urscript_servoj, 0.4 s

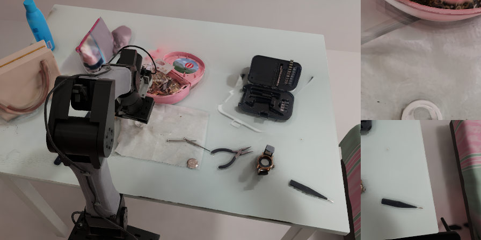R joints -14 75 98 -85 -6 -11, 266 -274 302, 46 0 -89, -2 -100 -1, 92. L joints 11 96 58 -36 4 10, 337 292 36, 26 0 -97, 1 -100 1, 49. Camera -188 -3 843, 55 18 -81, 30 -95 -1
servoj([-0.2473, 1.3153, 1.7062, -1.4893, -0.1010, -0.1972]) # right
rq_move(0) # right
servoj([0.1951, 1.6812, 1.0204, -0.6362, 0.0671, 0.1786]) # left
rq_move(120) # left

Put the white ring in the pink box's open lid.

servoj([0.1932, 1.7238, 0.9576, -0.5075, 0.0663, 0.1754]) # left
rq_move(122) # left
